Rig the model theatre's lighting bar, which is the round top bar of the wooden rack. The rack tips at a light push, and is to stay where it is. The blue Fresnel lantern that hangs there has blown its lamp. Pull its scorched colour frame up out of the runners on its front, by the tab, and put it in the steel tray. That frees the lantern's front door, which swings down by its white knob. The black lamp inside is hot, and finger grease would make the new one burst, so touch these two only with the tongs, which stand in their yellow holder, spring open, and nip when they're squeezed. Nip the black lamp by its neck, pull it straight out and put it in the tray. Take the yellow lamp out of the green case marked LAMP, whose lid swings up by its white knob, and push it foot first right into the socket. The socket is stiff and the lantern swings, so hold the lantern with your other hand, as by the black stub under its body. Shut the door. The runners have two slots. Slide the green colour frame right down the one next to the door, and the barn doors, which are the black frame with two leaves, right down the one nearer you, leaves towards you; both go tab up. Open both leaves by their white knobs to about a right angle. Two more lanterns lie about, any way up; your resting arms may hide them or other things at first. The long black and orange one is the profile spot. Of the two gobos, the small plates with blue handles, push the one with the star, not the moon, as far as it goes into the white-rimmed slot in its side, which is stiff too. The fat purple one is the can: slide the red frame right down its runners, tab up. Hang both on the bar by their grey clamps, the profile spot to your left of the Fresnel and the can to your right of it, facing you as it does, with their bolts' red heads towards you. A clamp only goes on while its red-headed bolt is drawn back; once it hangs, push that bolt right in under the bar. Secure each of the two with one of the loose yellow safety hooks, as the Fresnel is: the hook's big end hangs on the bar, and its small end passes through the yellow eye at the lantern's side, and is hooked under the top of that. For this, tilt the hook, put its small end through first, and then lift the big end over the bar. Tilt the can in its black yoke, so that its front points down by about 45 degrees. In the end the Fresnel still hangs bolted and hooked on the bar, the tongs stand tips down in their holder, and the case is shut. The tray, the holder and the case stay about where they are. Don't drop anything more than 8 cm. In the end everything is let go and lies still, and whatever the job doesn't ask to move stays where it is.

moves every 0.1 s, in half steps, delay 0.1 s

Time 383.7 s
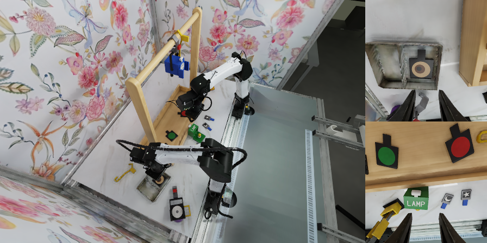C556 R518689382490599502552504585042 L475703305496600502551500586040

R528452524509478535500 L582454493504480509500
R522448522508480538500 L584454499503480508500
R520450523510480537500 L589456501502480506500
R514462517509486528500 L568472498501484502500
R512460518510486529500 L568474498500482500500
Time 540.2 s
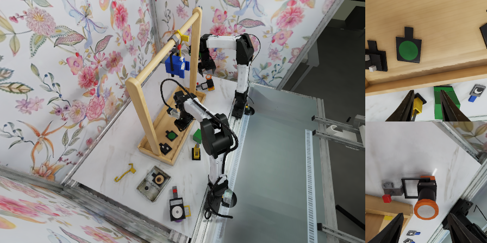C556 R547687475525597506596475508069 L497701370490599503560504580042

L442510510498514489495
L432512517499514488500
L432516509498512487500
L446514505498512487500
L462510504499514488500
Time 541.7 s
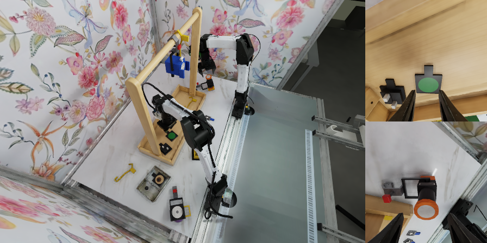C556 R547687475525597506596475508069 L478708372498600500568501573038

L501514502501502494500
L500512500501502494500
L500510500501502494500
L500508500
L500508500
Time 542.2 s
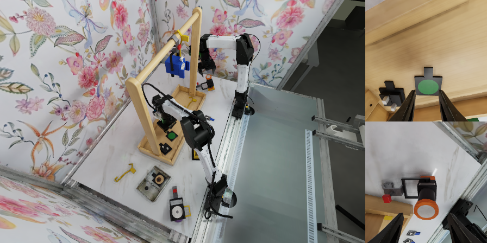C556 R547687475525597506596475508069 L478710372498600500568501573038

L500508500
L500508500
L500508500
L500508500
L500508500
L500506500
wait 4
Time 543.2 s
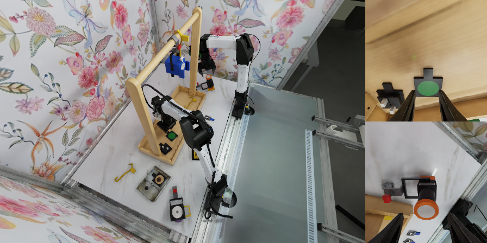C556 R547687475525597506596475508069 L478711372500600500569500573038

L494508506
L491518511
L487526516
L483526518
L485516517
L487510516
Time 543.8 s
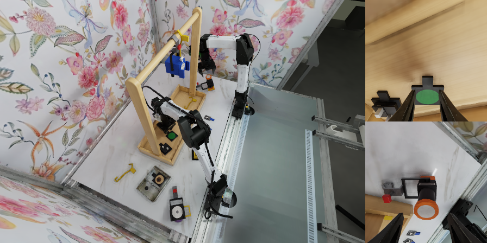C556 R547687475525597506596475508069 L477715374502600499569500573038

L489508512
L491508511
L492510510
L493512507
L494512506
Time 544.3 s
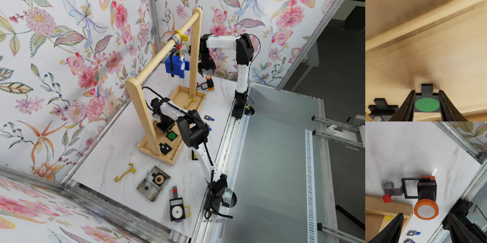C556 R547687475525597506596475508069 L476718375501600499569500573038

L496512505
L497512502
L500510500
L502510496
L502510496
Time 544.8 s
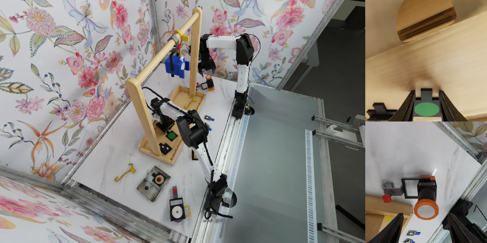C556 R547687475525597506596475508069 L476718376500600501569499573038

L502508496
L502508496
L502508496
L502508496
L502508496
L502508496
L502506496
L501504497
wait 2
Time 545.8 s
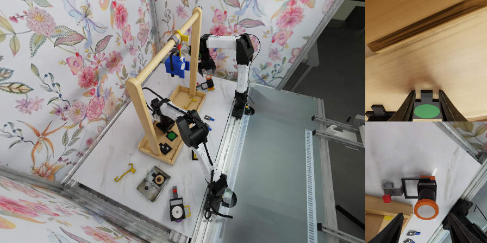C556 R547687475525597506596475508069 L476719376500600501569499573038

L502502496
L502502496
L502502496
L502502496
L502500496499500498473
L504502495499500498473
L502500496499500498486
